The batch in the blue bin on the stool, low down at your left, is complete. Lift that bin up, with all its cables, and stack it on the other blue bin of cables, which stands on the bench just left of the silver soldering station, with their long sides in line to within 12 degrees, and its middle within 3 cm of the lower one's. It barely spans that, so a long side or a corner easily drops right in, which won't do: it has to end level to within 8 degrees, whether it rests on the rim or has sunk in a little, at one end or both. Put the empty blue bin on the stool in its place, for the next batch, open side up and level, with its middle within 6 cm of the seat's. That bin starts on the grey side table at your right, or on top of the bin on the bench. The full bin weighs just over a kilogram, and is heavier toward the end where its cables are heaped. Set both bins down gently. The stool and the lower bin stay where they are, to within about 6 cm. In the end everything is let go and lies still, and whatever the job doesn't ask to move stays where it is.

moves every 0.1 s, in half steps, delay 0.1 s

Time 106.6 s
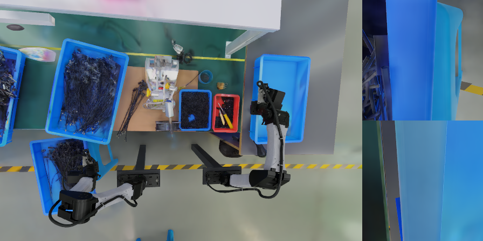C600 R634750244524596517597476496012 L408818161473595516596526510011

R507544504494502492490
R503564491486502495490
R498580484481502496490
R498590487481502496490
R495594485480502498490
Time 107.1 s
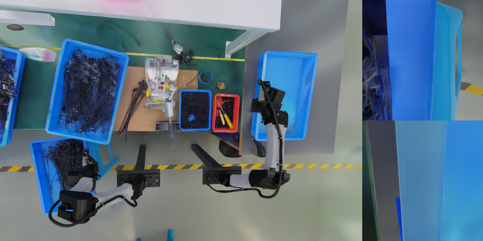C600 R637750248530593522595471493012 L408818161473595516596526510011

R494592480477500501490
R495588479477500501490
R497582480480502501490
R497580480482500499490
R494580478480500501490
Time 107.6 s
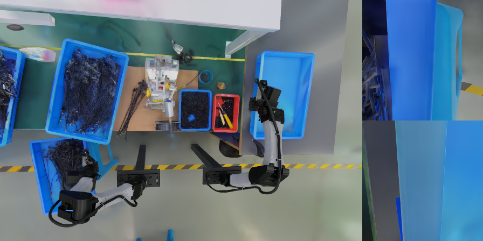C600 R637756249532593521595469494012 L407818161473595516596526510011

R492582476480500501490
R492578476480500501490
R492572476482500502490
R494566475482500502490
R495564476482500502490
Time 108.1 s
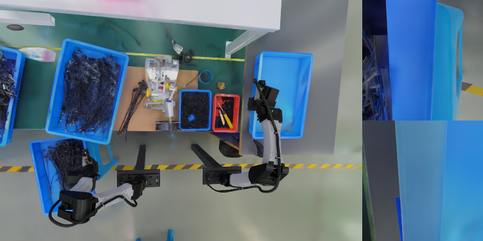C600 R637758249532592520595468494012 L407818161473595516596526510011

R495562476482500502490
R495562476482500502490
R494556478483500503490
R492536485489500503490
R494524492496502504490
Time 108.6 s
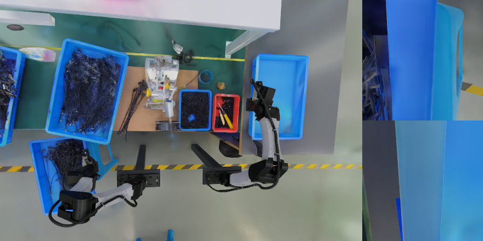C600 R637763246534593514594467496012 L407818161473595516596526510011

R493518493497502506490
R494518495497502506490
R494514497497502506490
R493512499499502504490
R493512499500502506490
R494512497500502506490
R494512497
R493512499499502504520
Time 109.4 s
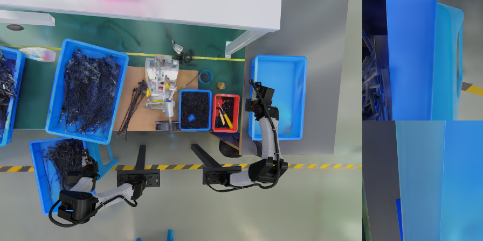C600 R637764246534593514594466497012 L407818161472595516596526510011

R493510499499502504520
R491510497497502506515
R491504495497496506500
R490500496497496506500
R490500496497494506500
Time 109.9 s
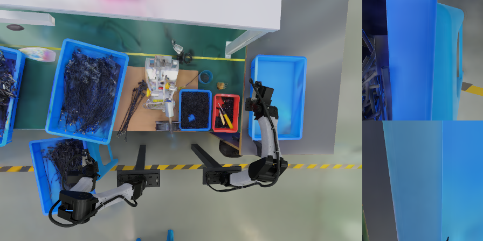C600 R637766246534593513594466494031 L407818161472595516596526510011

R494504497500494508500
R501510499503492508500
R501512499505492510500
R508510497505492510500
R510506498506494508500
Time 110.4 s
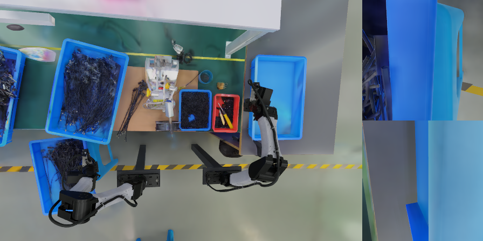C600 R636769245528595514596472496031 L407818161472595516596526510011

R510504498506492508500
R507500501507494507500
R506492503506494503500
R504490498
R506490497
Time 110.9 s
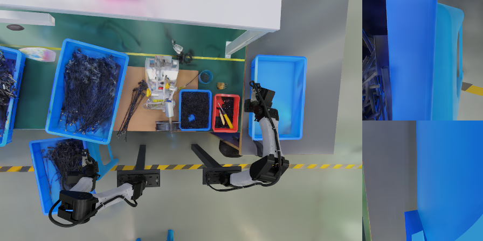C600 R637771245525596516597475497031 L407818161472595516596526510011

R506490497
R507490496
R506490497
R504490498
R503490500
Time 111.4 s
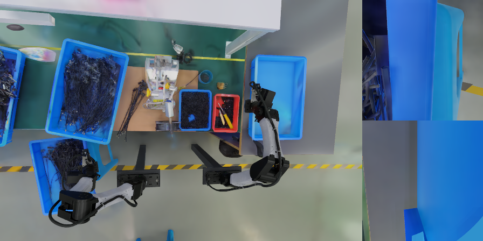C600 R637771245524596517597476499031 L407818161472595516596526510011

R503490500
R503490503
R502492504
R500492506
R500492506
R502494504
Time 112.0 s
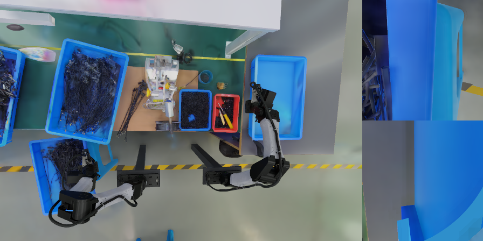C600 R637771244524596517597476499031 L407818161472595516596526510011

R502494504
R500496503
R500496503
R500498503
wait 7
R500498503500500500469
R500498503500500500469
R497498503501498501489
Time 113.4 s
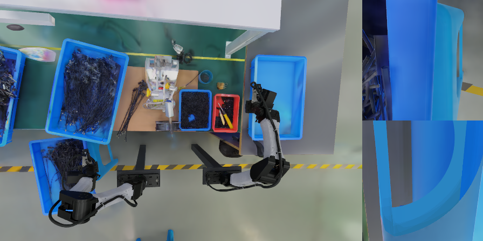C600 R637770244522596517598478498010 L407818161472595516596526510011

R507500501500500497491
R511500502500500494491
R511500502500500494491
R510478501500500494491
R510458501500500494491
R510432498500500494491
R511410497501500493491
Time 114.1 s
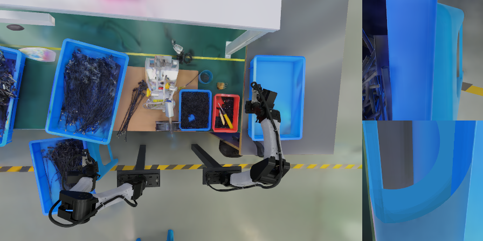C600 R636768243520597515598480499010 L407818161472595516596526510011

R511388497507500493491
R513368495511502491491
R514384508517502491491
R518406519522504488491
R518430519520504491491
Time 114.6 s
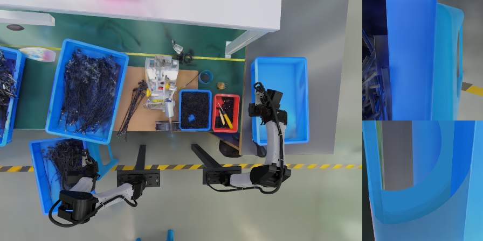C600 R635758240519598510598481502010 L407818161472595516596526510011

R517448511514504491491
R516450512514504491491
R516450509514504491491
R516452509513504493491
R514460508510504493491
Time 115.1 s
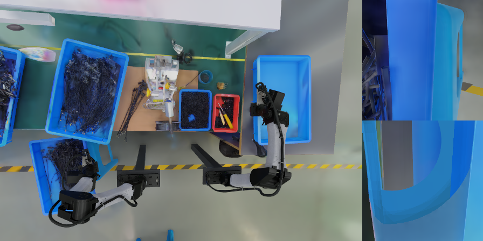C600 R635754241520597514598479501010 L407818161472595516596526510011

R513476504505504494491
R506498497
R501510496
R498512496
R497510497
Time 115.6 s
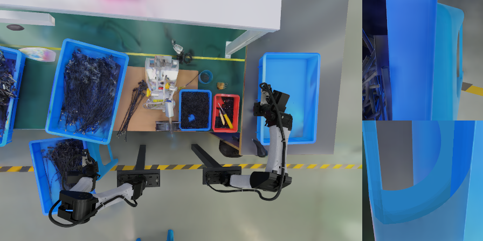C600 R637749243524595518597476499010 L407818161472595516596526510011

R497510497
R497510497
R499510499
R499510499
R499488466501490501491 L508466488
R499466434506480500491 L513432477499502499490
R500444404507472498491 L516406468497504503490
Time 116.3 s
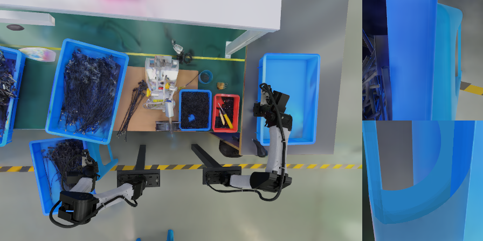C600 R637749240523596518597476500010 L408816160474595516596525510011

R500424401511466497491 L514400464497508506490
R497422407513462495491 L522406468496510504490
R490434406510458498491 L532414472497512500490
R486448407507454501491 L536420482498512496490
R480454413507452501491 L532422486500512497490
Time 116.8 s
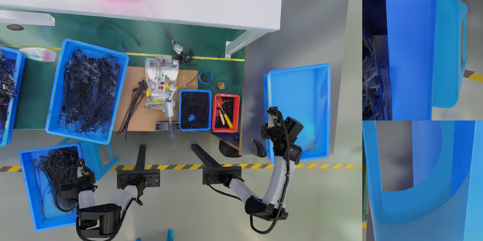C600 R640733218524593528595472511010 L409792153471594515595528510011

R475460430509450503491 L522422494501510499490
R469462446510450501491 L506418497503508503490
R468478473510456504491 L490434502503508506490
R463484484509454505491 L476426505503506508490
R459488489507454507491 L472414507503506508490
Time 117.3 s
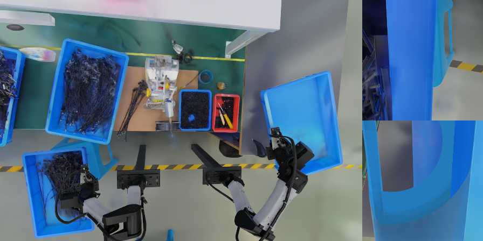C600 R640723202522591535591468527010 L417779150476596514597523507011

R457490493509458508491 L475420506503506508490
R455486501513456507491 L472416507503504511490
R452484507514454505491 L473410508505504510490
R451490509513456507491 L478414506504504507490
R445492517513454507491 L476410508503504508490
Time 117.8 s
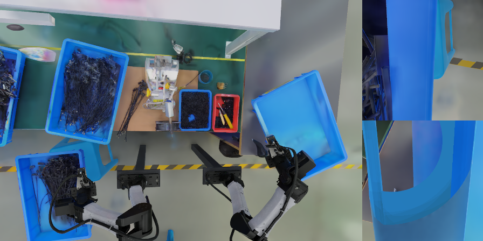C600 R637720196518591538583465544010 L418763150476596514597524506011

R441496524513454507491 L476404511503504508490
R440498526512456508491 L479406511503506508490
R434500529512454508491 L485404522505508510490
R429502532512452511491 L491404533505508510490
R429502532512452511491 L498410537503510508490
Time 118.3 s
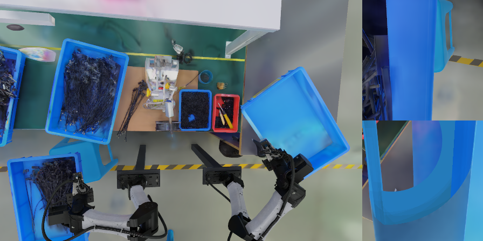C600 R632718196516590541572461557010 L419747151476596514597524506011

R427502531512452511491 L504420554504512507490
R427502531512452511491 L512428560504512507490
R426502529512452511491 L516434562503510506490
R425500531510452512491 L519444567503508506490
R422500531510450512491 L519454570503508506490
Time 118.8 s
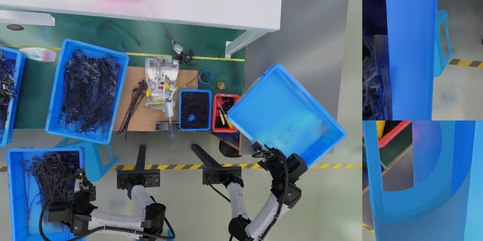C600 R626717198511589544558458570010 L425736162476595518597525496011

R426500529510454512491 L515462563502504504490
R422498528510452512491 L518466566500504503490
R417498527510450512491 L518470569499502504490
R424500525509454514491 L510472556497500506490
R424500525509454514491 L509474561497500506490
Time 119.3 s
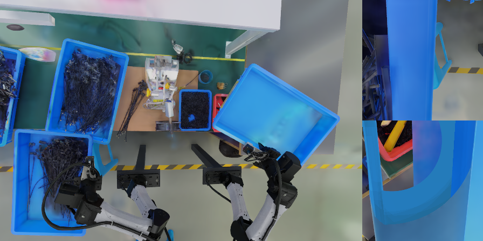C600 R618717200506589546540456580010 L433733177478595522596525488011

R422500525509452514491 L509476566497500506490
R424498522508454515491 L503478558496498507490
R423498521509454514491 L502486562495498506490
R421496522508454515491 L499492568492498506490
R421496522508454515491 L497496574490498507490
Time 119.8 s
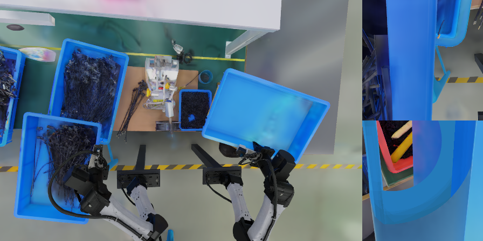C600 R613716202501589546524455586010 L440730188480595526595525483011

R421494522508454515491 L495500578490498507490
R421492522508456515491 L495498581490498510490
R421492522508456515491 L494498582489498512490
R433492522506462517491 L485498563489496514490
R433490522506464517491 L484500564489496514490
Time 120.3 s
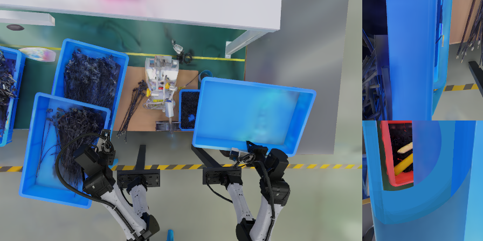C600 R606716203495589546504454589010 L448731206485595528595522476011

R431488523506462517491 L485500568488496516490
R424488525506458517491 L491502582488498516490
R430486525506462520491 L487502567489500517490
R429484526506462520491 L487504570491500519490
R426480526506462520491 L488502574489500520490
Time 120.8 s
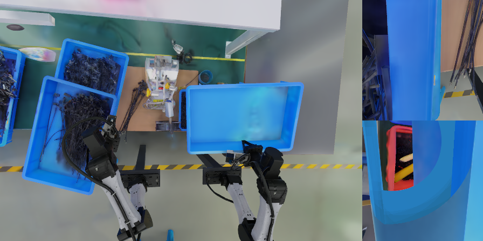C600 R602717203493589544492455589010 L453731217488595528594520473011

R420480527508458518491 L493504587489500520490
R426480524506462520491 L487506570489500520490
R437482520505470521491 L488508568489500520490
R445482520505478524491 L488510574491498522490
R448484517505482524491 L491512585489500523490
